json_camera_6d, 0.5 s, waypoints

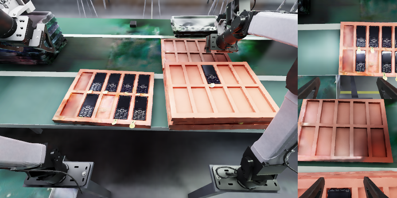R 297 -231 663, -1 -3 100, 100 0 1, 66. L -339 -153 425, 1 18 98, 100 3 -1, 92. Camera 544, 0 -62 -78
{"right": {"position": [0.297, -0.231, 0.663], "rotation": [0.001, -1.000, -0.027, 1.000, 0.001, 0.013], "gripper": 0.066}, "left": {"position": [-0.339, -0.153, 0.425], "rotation": [0.035, -0.983, 0.180, 0.999, 0.033, -0.015], "gripper": 0.092}}

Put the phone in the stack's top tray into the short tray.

{"right": {"position": [0.284, -0.153, 0.624], "rotation": [-0.002, -1.000, 0.021, 1.000, -0.002, 0.016], "gripper": 0.067}, "left": {"position": [-0.339, -0.153, 0.425], "rotation": [0.035, -0.983, 0.180, 0.999, 0.033, -0.015], "gripper": 0.092}}
